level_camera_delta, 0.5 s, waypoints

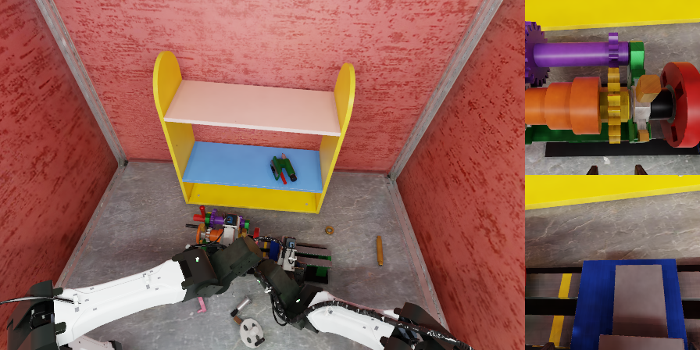R 77 782 347, -1 58 81, 99 12 -7, 80. L -60 696 341, 8 70 71, 99 0 -11, 22. Camera 882, 2 75 66, 100 -3 0

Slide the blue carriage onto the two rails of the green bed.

R524509495498506486499 L500500500500501500501
